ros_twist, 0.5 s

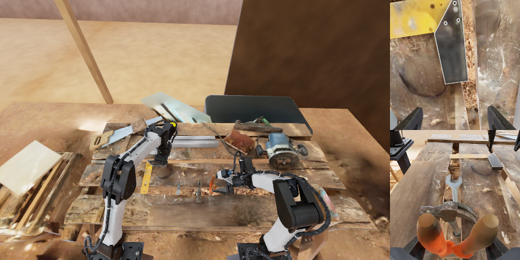R 277 -114 80, 0 93 -36, 100 1 2, 66. L 417 155 80, 9 4 -100, 99 -13 8, 70. Camera -42 4 869, 65 -2 -76, 0 -100 3

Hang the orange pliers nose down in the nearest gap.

right_twist: {linear: {x: 0.001, y: 0.000, z: 0.001}, angular: {x: 0.01, y: -0.01, z: 0.00}}
right_gripper: {position: 0.024}
left_twist: {linear: {x: 0.026, y: 0.025, z: -0.023}, angular: {x: -0.06, y: 0.03, z: 0.17}}
left_gripper: {position: 0.071}
